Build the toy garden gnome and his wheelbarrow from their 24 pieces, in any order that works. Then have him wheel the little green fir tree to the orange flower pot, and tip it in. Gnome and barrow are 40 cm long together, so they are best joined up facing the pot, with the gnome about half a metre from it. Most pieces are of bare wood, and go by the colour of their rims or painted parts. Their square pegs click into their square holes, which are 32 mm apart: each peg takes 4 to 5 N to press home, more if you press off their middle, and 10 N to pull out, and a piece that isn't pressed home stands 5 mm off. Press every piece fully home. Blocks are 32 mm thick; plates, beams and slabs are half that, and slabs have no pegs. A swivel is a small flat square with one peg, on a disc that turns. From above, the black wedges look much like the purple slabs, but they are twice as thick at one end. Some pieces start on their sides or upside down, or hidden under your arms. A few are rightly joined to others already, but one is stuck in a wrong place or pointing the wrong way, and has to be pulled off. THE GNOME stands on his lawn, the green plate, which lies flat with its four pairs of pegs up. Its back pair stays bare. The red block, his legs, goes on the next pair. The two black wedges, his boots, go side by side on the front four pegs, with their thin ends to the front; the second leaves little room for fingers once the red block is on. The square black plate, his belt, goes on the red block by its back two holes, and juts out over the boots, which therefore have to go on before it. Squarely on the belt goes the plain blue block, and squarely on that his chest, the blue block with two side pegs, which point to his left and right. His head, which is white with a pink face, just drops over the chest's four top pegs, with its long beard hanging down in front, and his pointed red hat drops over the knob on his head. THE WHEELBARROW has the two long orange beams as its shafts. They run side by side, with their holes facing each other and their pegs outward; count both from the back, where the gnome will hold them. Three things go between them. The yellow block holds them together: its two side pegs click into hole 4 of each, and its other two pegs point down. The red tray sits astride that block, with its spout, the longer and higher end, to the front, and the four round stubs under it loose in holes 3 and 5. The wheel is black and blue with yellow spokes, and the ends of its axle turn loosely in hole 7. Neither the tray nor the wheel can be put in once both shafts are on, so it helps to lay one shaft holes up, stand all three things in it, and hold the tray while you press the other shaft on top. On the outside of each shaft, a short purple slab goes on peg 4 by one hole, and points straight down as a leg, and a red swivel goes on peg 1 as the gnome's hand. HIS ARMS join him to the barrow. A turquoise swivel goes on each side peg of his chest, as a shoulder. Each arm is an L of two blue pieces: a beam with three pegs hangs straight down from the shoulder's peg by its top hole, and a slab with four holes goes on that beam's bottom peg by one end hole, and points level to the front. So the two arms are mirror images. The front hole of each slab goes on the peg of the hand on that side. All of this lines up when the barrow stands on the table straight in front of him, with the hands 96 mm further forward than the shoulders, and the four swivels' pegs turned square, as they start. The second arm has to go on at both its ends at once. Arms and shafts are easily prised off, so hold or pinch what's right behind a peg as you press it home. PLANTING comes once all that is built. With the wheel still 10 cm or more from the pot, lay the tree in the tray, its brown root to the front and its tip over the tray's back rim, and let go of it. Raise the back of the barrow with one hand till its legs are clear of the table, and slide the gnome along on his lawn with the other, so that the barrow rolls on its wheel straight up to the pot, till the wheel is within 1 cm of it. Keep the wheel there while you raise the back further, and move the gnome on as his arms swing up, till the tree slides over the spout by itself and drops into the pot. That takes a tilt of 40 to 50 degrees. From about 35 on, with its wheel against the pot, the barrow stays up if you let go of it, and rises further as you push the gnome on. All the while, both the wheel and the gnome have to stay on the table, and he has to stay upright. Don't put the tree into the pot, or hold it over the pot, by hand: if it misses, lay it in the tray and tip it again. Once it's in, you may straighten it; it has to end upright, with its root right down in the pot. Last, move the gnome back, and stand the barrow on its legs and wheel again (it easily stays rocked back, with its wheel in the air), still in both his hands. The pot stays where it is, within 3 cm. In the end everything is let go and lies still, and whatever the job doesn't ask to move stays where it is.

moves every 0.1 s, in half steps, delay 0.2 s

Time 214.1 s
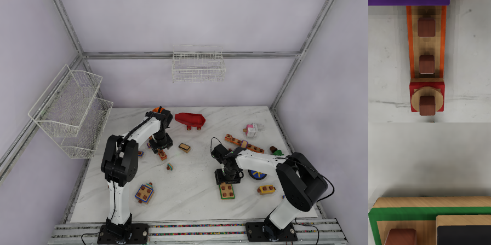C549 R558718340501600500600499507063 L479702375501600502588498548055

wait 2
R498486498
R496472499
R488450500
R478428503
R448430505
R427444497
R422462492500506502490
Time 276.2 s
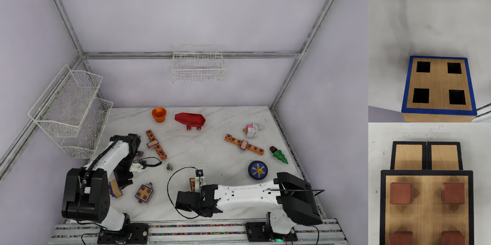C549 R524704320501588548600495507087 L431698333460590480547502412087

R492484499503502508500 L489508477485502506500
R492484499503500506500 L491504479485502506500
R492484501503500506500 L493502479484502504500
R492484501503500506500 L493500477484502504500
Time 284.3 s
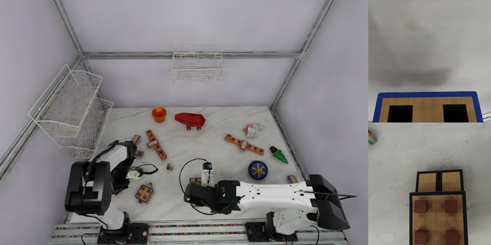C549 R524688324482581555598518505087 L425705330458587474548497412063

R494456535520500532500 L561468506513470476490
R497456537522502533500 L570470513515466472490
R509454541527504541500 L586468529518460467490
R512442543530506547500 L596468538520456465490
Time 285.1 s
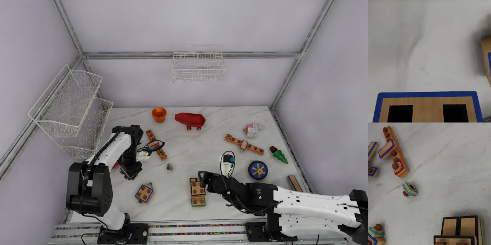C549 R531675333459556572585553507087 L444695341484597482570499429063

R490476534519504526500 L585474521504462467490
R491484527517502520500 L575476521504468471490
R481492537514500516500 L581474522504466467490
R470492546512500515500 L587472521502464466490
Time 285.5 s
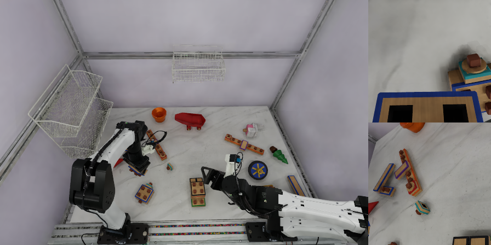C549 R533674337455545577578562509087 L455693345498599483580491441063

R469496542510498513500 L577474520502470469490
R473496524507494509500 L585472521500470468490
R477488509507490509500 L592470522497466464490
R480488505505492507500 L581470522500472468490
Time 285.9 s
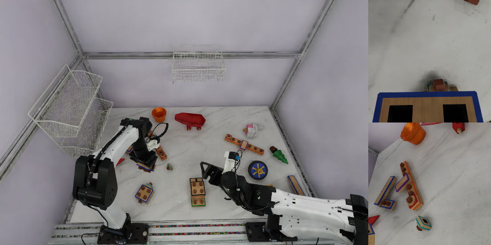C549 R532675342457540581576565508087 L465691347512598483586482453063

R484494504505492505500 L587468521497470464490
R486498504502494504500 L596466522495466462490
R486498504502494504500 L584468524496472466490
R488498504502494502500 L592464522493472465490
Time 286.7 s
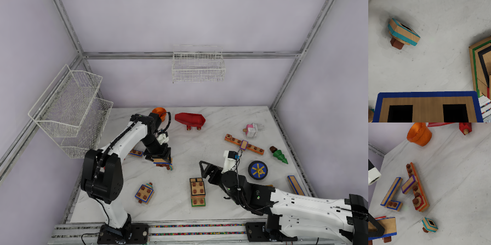C549 R531674343455538581574567510087 L485687351537591481589459479063

R488498504502494502500 L585460515487478465490
R488498504502494502500 L590458513483478462490
R486498504502494502500 L596454512481476460490
R488498504502494502500 L608450508474476457490
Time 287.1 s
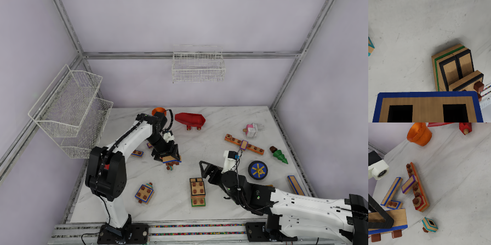C549 R531673343455538581574567510087 L496685352549584479585448493063

R490500501 L611448504470476455490
R494498501 L585452505479482462490
R494500501 L577452504479484464490
R496500501 L571452503479486464490
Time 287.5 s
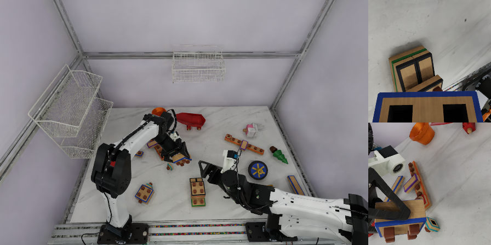C549 R530673343453538580573567512087 L508683352562574474578439510063

R496500501 L573456501478488467490
R496500501 L559460503484492470490
R496500501 L553464501486494472490
R496500501 L547466502488496473490
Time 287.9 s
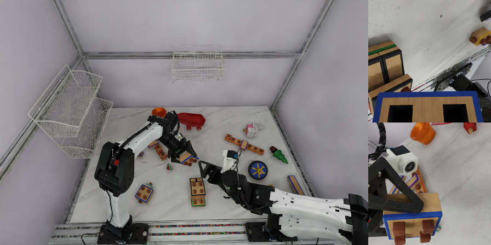C549 R530673343453537580573567512087 L516682352570566471571434523063

R496500501 L544470498489498475490
L542474497487498477490
L538474495489498477490
R498504500 L536474495489498477490
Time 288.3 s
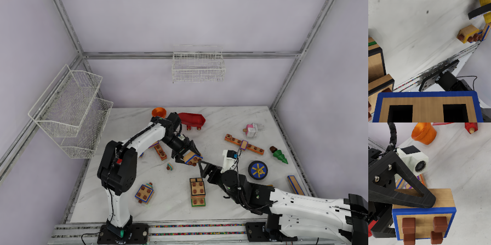C549 R530673343452537580573567513087 L520681352574560470567432530063

L535476493489498477490
L531478494489500479490
L526478495493502481490
L520476497496502482490
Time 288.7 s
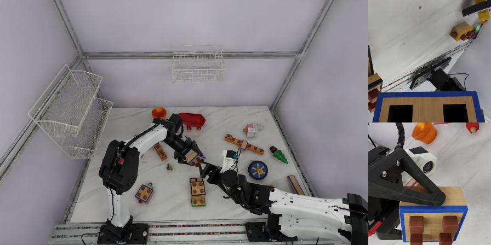C549 R530673343452537580573567513087 L523681351577556468564432535063

L516474498498502484490
L516472496500502484490
L516474496500502484490
L516474496500502486490
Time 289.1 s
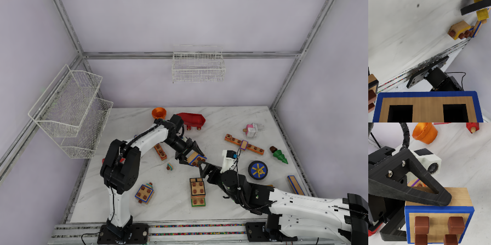C549 R530673343452537580573567513087 L524682351577554467563432536063

L514474496500502486490
L513472494500502486490
L513474494500502486490
L513474494500502486490
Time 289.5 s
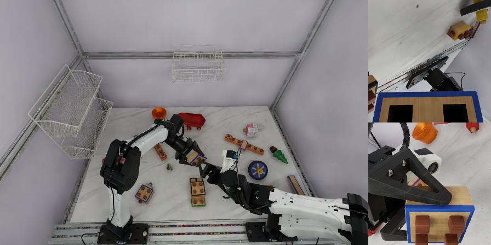C549 R530673343452537580573567513087 L524682352578554467563432537063

L513472494500504486490
L514472496500504486490
L514472496500504484490
L514472498502504484490
L516472496502504484490
L514472498502504484490
L514472498502504484490
L514470496502504484490
L514470498502504484490
L514472498502504484490
L514472498502504484490
L514470498502504484490
L514470498502504484490
L514472498502504484490
L514472498502504484490
L514472498502504484490
L514472498502502484490
L514472498502504484490
L512474496502502486490
L512476496500502488490
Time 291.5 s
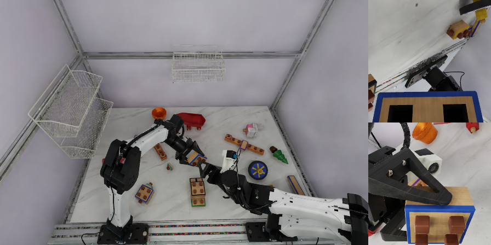C549 R530673343452537580573567513087 L524681351578553467562431537063

L510478497501502490490
L510478497501502490490
L510478497501502490490
L510478497501502490490
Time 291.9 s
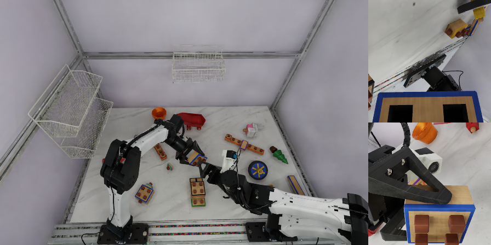C549 R530673343452537580573567513087 L524681351579552467562431537063

L510478497501502490490
L510478497501502490490
L510478497501502490490
L510478497501502490490
L510478497501502490490
L508482499503502492490
L504486499503500496490
L502488502
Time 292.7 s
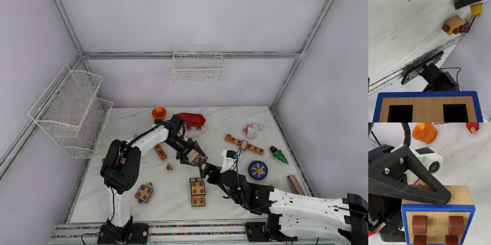C549 R530673343452537580573567513087 L525680351580550466560429537063

L502488500
L502488500
L502488500
L500488500
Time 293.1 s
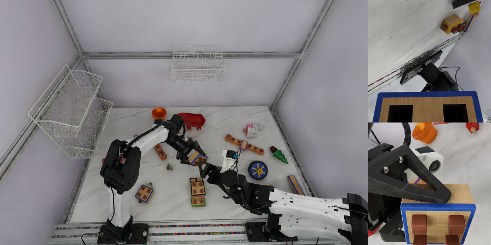C549 R530673343452537580573567513087 L526680351580550466560429537063

L500488500
L500488500
L500488500
L500488500
L500490500
L500490500
L500490500
L500490500
L500490500
L500490500
L500490500
L500490500
L500492500
L500494500
hold
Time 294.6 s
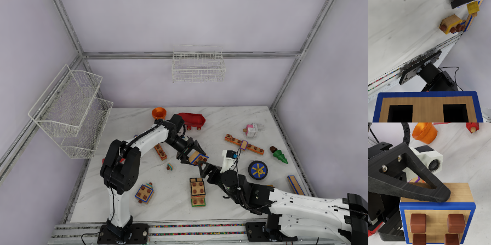C549 R530673343452537580573567513087 L526679351580549466559428537063

hold
hold
R488510518500500502500
R478518533501500504500
R469520540501498506500
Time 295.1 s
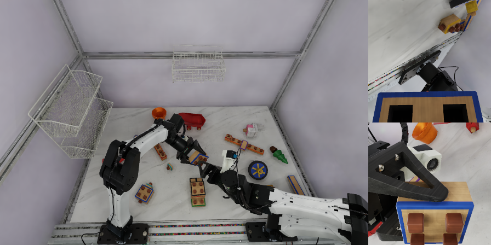C549 R530674343452537580573567513087 L526679351580549467559428536063

R469502524503494510500
R468488520505492511500
R468482518507492511500
R473488522505494509500
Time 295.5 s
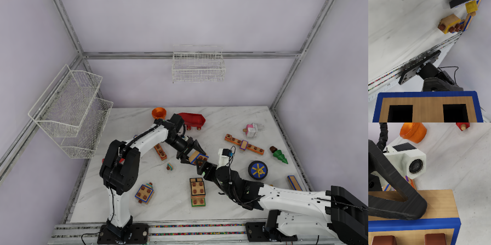C549 R528680349455540580575566509087 L526679351580549467559428536063

R475486521505494507500
R480482515505496507500
R480482515505496505500
R480482517504496503500
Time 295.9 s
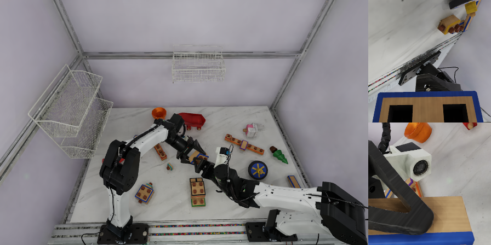C549 R525681351453538579573568511087 L526679351580549467559428536063

R478482519504496503500
R478484519504496503500
R480482515505498505500
R483480510505496505500
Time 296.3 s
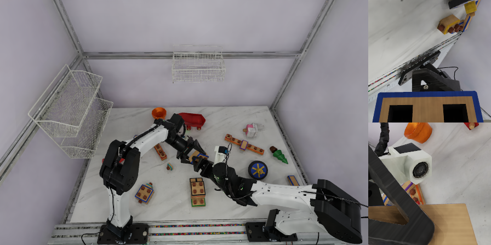C549 R524682353453539579573568511087 L526679351581549467559428536063

R485478508505498505500
R487476508505498505500
R487476508507498505500
R487476508507498505500
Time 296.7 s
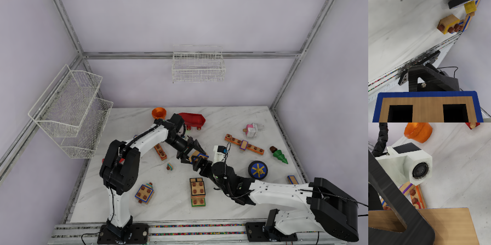C549 R524682354452539579573568511087 L526679351581549467559428536063

R487476506507498505500
R489476505505498505500
R489476505505498505500
R489476505505498505500
R489476505505498505500
R489476505505498505500
R489476505505498505500
R489476505504498503500
R491480505504498503500
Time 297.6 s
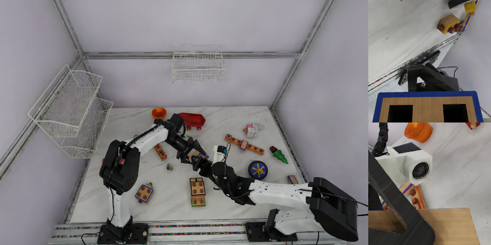C549 R523682354452538579573568511087 L526679351581549467559427536063

R494488503
R496494501
R496496501
R496496499
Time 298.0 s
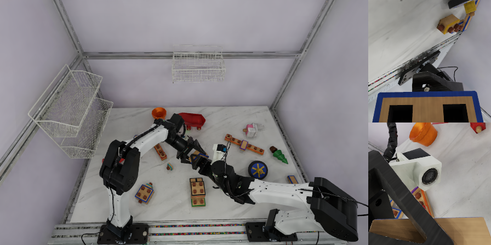C549 R522680355452536579572569512087 L526678351581549467559427536063

R496496501
R496496499
R496496499
R496496499
R496496501
R496496499
R496496499
R496496499
R496496499
R496496499
R498496500
R498496500
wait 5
R498498500500500502460
R498498500500500500460
R500500500500500500460
R500500500500500500460
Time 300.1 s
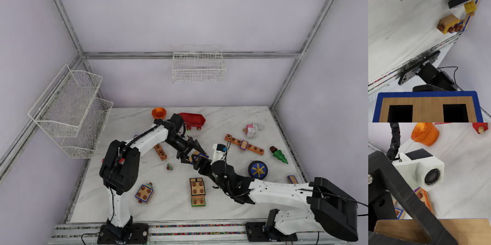C549 R522679355451536579571569513066 L526678351581549467559428536063

R500500500500500500460
R500500500500500500460
hold
hold
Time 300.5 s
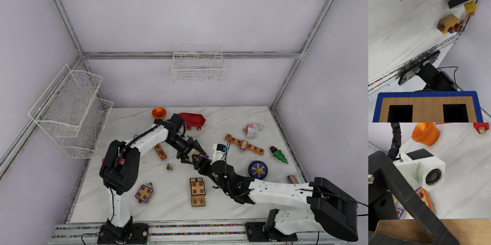C549 R522679355451536579571569513063 L526678351581549467559428536063

hold
hold
L500500500500500500525
L500500500500500500525
L500500500500500500522
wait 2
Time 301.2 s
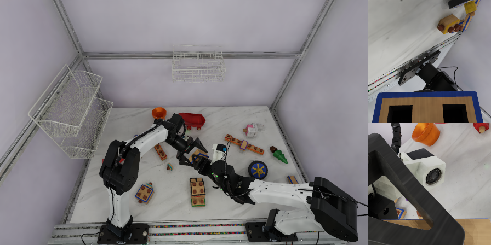C549 R522679355451536579571569513063 L526678351581549467559427536087

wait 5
L487492508
L474486513
L450472523502498502500
L433466531504498501500
L419466531504498503500
